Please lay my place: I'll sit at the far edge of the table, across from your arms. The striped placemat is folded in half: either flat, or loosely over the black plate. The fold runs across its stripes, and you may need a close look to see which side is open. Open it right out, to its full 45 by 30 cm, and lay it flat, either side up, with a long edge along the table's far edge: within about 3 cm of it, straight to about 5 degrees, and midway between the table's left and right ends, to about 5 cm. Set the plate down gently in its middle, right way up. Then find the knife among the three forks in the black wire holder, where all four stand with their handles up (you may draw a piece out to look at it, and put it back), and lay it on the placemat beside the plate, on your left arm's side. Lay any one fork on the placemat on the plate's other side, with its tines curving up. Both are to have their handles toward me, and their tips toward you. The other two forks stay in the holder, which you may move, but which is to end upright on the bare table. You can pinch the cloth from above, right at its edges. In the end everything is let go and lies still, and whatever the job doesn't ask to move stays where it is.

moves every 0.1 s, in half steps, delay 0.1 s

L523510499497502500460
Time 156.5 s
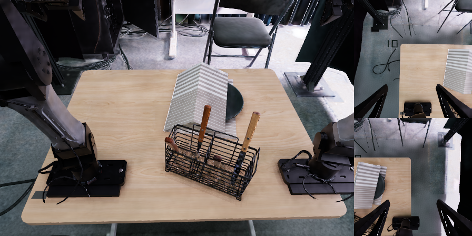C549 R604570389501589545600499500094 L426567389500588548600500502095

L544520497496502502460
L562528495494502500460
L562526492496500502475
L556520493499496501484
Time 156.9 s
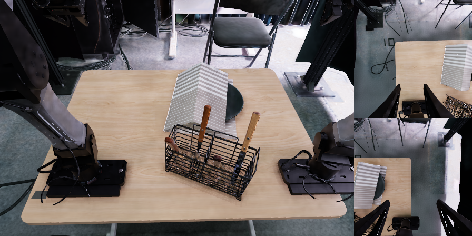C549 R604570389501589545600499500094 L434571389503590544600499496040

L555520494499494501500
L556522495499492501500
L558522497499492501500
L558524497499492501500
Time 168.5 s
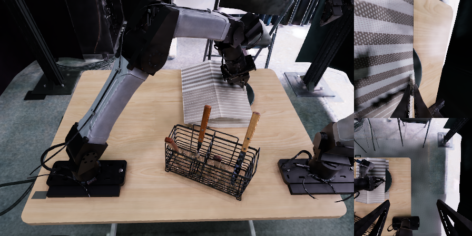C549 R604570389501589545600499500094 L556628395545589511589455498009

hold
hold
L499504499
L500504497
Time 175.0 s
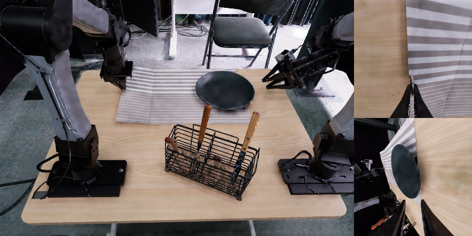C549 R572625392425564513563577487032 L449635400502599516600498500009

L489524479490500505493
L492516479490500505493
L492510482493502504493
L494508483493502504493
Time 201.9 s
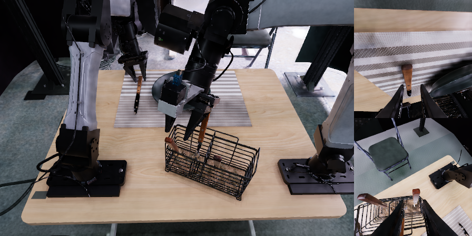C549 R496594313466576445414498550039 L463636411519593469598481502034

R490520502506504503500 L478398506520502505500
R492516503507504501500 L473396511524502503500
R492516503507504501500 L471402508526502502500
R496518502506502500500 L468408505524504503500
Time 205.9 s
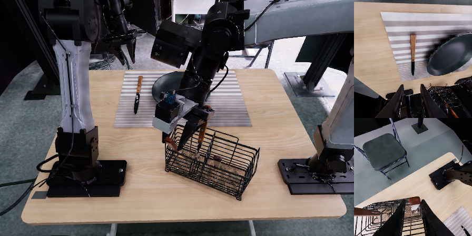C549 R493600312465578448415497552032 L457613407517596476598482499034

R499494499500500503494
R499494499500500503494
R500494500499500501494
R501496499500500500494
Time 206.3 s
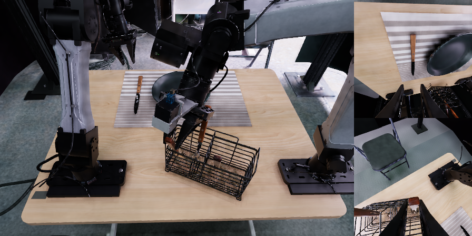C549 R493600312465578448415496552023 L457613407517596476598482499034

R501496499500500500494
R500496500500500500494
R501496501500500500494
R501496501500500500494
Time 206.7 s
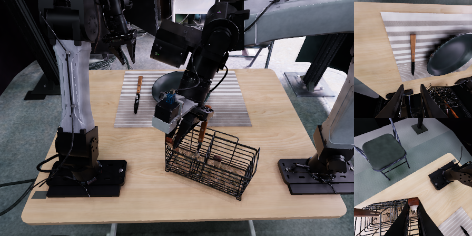C549 R493600312465578448415496552016 L457613407517596476598482499034

R501496501500500500494
R501496501500500500495
R500496500500500500495
R504470501498510493507
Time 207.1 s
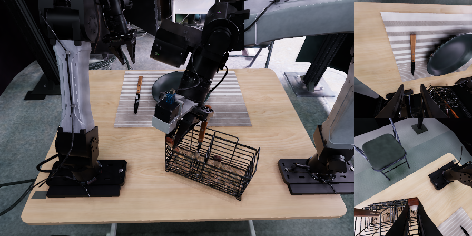C549 R493600312465578448415496552014 L457613407517596476598482499034

R509446503498522487500
R504424504498526487500
R500418506501526490500
R499420507503526491500
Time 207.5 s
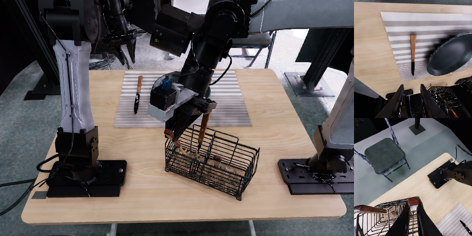C549 R493594312464578448418500557014 L457613407517596476598482499034

R497426509504526493500
R497430509504526490500
R495432509504526490500
R492436509504526490500
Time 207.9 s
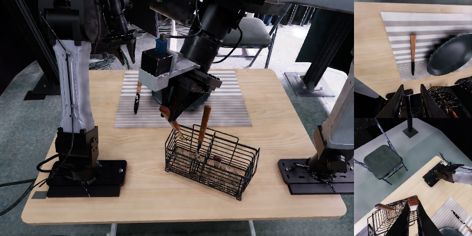C549 R492576312457577453425499566014 L457613407517596476598482499034

R489452512502526486500
R487464529502532486500
R486468544502538486500
R488486571504546490500
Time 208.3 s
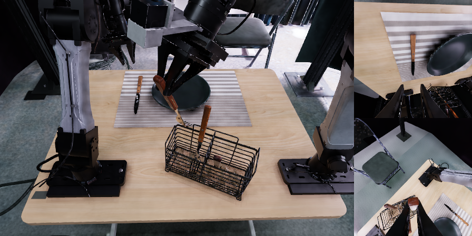C549 R490562313451576458433498574014 L457613407517596476598482499034

R489502591504550493500
R490520587504544493500
R492516591506546497500
R495504594507548504500
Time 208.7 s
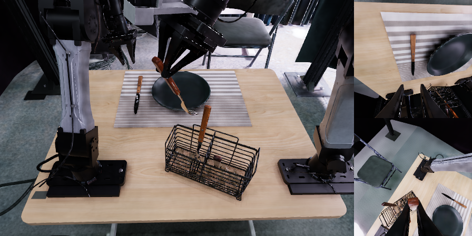C549 R490562323448579468449501586014 L457613407517596476598482499034

R494496577509538505500
R498500581507542504500
R503512582507546501500
R516528591504554496500
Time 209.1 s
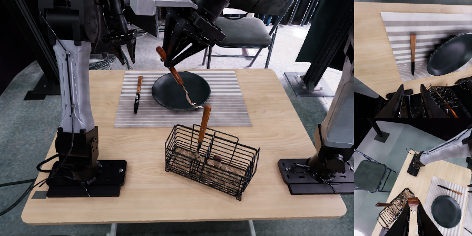C549 R491562331444580477463501593014 L457613407517596476598482499034

R524532597504558493500
R524532594503558491500
R527534591503558491500
R527536591501556490500
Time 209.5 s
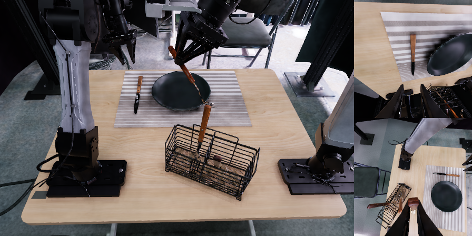C549 R496568342446584489487505599014 L457613407517596476598482499034

R531538590502558489500
R533538591502558489500
R534540589502558489500
R537538589501556487500
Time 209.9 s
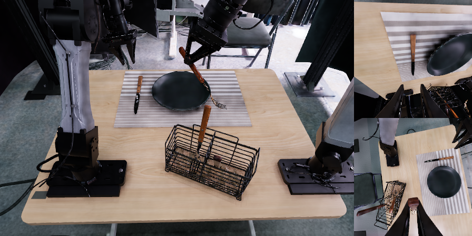C549 R503576354454589500517508598014 L457613407517596476598482499034

R538538591502556486500
R538540591502556486500
R541550588501556482500
R541558588499556480500
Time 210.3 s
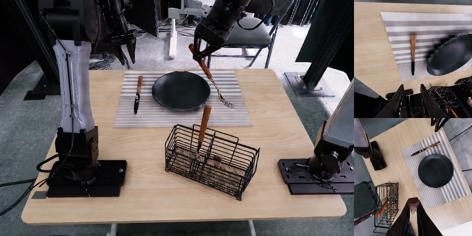C549 R509581365461591509542509590014 L457613407517596476598482499034

R540564589498556479500
R542570589498558476500
R545570589496558475500
R548566586496556475500
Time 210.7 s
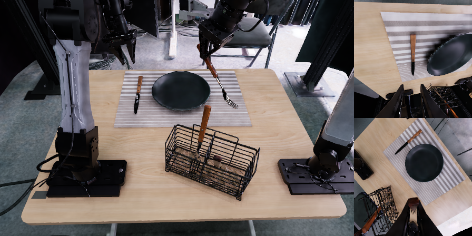C549 R515587375471595515564508576014 L457613407517596476598482499034

R551564586496556475500
R551560586498556476500
R549554585499556477500
R549552585499556477500
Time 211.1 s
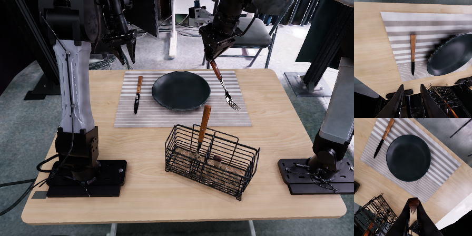C549 R522596386485598515582504557014 L457613407517596476598482499034

R552552585498556476500
R554554583498556473500
R559554580498554473500
R560556576496554472500
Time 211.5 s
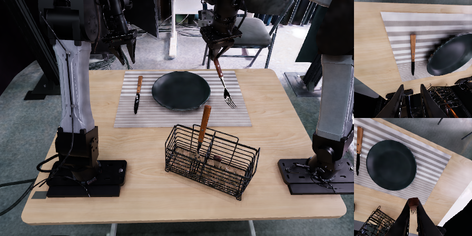C549 R528603397496599514594499533014 L457613407517596476598482499034

R563556573496554472500
R560562570496550472500
R559572560495546473500
R548576542496532477500
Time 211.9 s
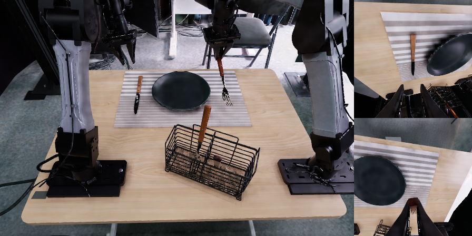C549 R534610408507599510599492509014 L457613407517596476598482499034

R536576526498520482500
R528570520497510486500
R523572522494506486500
R524574528493504488500
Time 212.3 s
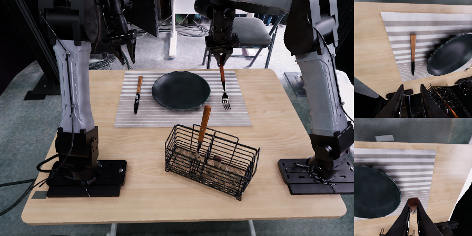C549 R537618410512599506599488500014 L457613407517596476598482499034

R525578526488504489500
R523574525487502491500
R521570525488500492500
R519564523490498493500
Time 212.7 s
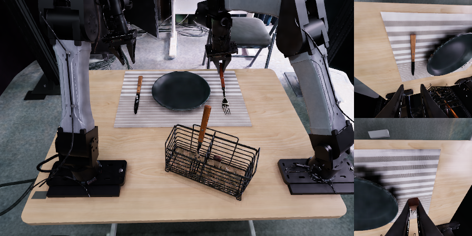C549 R539627412514599499599486498015 L457613407517596476598482499034

R520562519490498493500
R520560516491498492500
R520558516493498490500
R519552515495498490500
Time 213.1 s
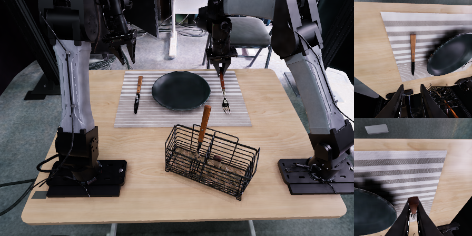C549 R540632413514599494599486499015 L457613407517596476598482499034

R517550514497498492500
R517544514500498492500
R517546514500500492500
R520550514498500490500
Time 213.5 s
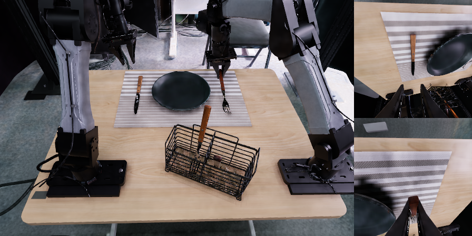C549 R540634414514599493599486500015 L457613407517596476598482499034

R522554512498500490500
R523552511498500490500
R522546509498500490500
R520542508498500490500
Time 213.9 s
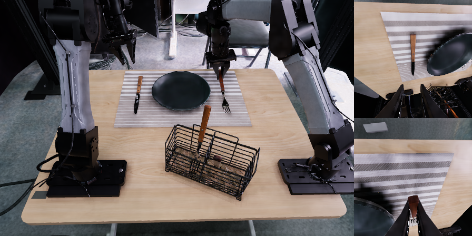C549 R540636414513599493599487500015 L457613407517596476598482499034

R520540508498498490500
R520540508498498490500
R520540508498500490500
R519536506498500490500
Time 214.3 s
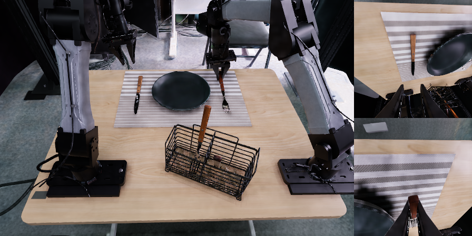C549 R540637414513599493599487500015 L457613407517596476598482499034

R517524505498500490500
R511510502501498493500
R507498504
R506498503
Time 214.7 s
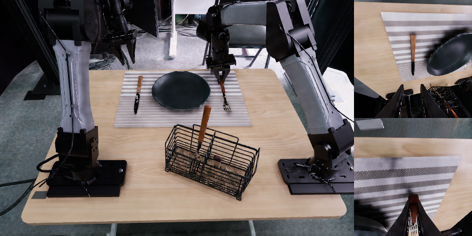C549 R542641415516598491599484500015 L457613407517596476598482499034

R504496501
R503498500
hold
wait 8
R503498500501500499519
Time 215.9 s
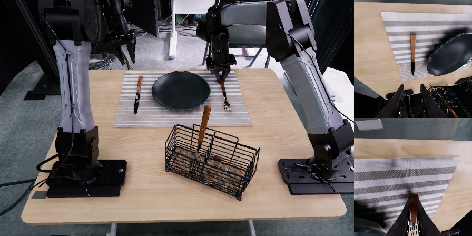C549 R542642415517598492599483500015 L457613407517596476598482499034

R503496500501500499519
R497498500499500501512
R487500499499502507500
R486502500499502507500
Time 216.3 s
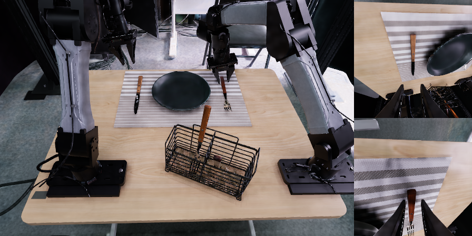C549 R544641415521597493598479501032 L457613407517596476598482499034

R486502500499502507500
R486470500499502507500
R486440500499502507500
R490414490500502508500
R499402475502502507500
R511412453500502506500
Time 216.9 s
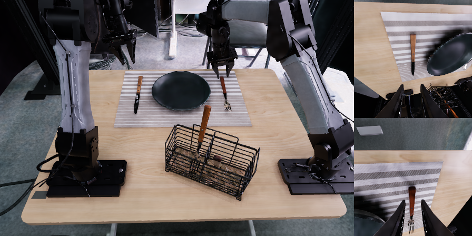C549 R543636417520598496598480500033 L457613407517596476598482499034

R511406447504502507500
R510406449509502508500
R507414454510502510500
R506424453513502509500
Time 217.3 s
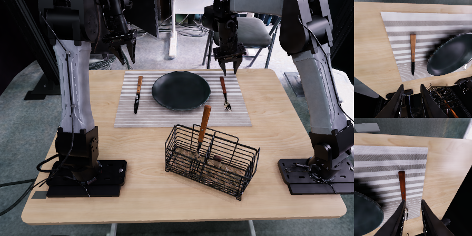C549 R548627411522598496598478500033 L457613407517596476598482499034

R503428453514502511500
R501426452514502511500
R499422455517502511500
R493438469514502511500
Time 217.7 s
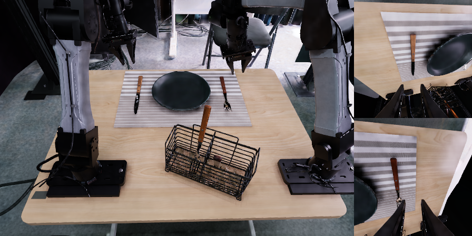C549 R552620404522597501597478500033 L457613407517596476598482499034

R489454479509502511500
R484468491506502511500
R484476491502502510500
R486476489502502510500
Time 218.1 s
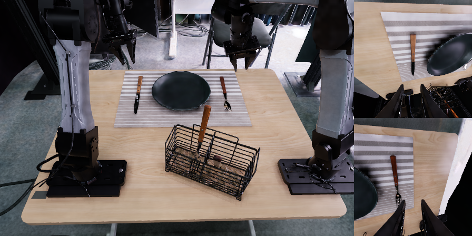C549 R553616402522597505598478499033 L457613407517596476598482499034

R486476489502502510500
R486476489502502510500
R487478491500502508500
R491486492499500507500
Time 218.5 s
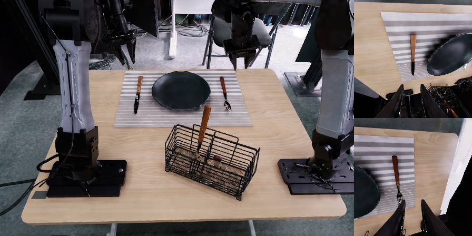C549 R552615401520598507598480498033 L457613407517596476598482499034

R494494495
R497496497
R499496501
R500496503
